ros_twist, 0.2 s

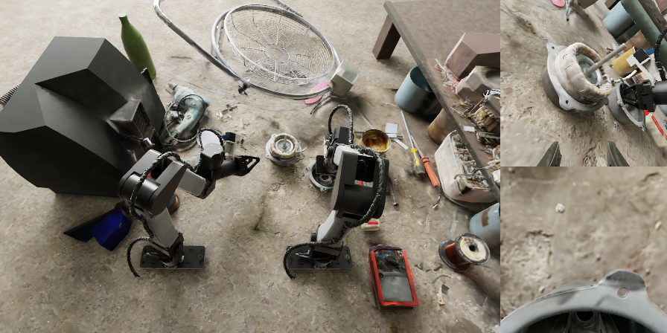R 319 -292 25, 34 -1 -94, -5 -100 -1, 24. L 318 -24 96, 50 -80 -33, -47 -57 67, 39. Camera -196 -26 920, 51 1 -86, 1 -100 -1

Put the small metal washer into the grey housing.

right_twist: {linear: {x: 0.001, y: 0.000, z: 0.016}, angular: {x: 0.00, y: 0.00, z: 0.00}}
right_gripper: {position: 0.037}
left_twist: {linear: {x: 0.019, y: -0.014, z: 0.017}, angular: {x: 0.04, y: -0.17, z: -0.20}}
left_gripper: {position: 0.040}
